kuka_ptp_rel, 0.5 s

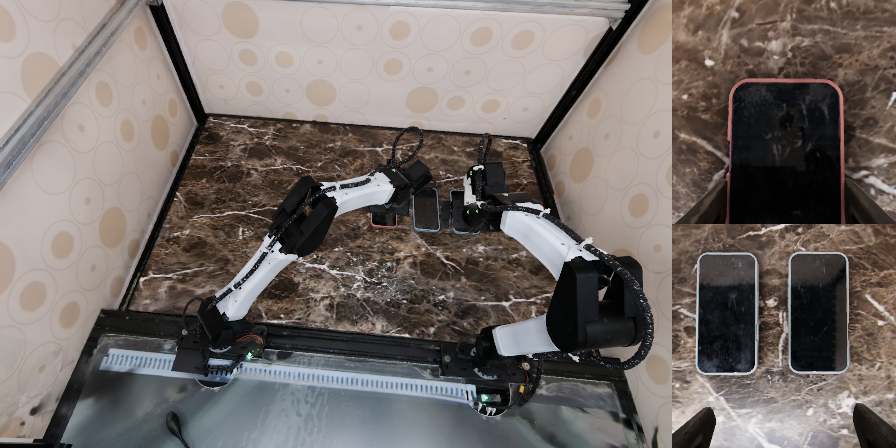R joints 11 81 52 -33 6 9, 333 -257 102, 48 0 -88, 1 -100 1, 94. L joints -48 144 121 -48 -23 -45, 418 -66 18, 49 4 -87, 1 -100 -4, 73. Camera -194 33 858, 53 4 -84, 9 -100 2

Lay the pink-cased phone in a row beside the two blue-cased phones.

R: GRIP(94.6)
L: PTP_REL {A1 0.01, A2 -0.24, A3 -0.20, A4 -0.31, A5 -0.18, A6 0.14}
L: GRIP(94.3)
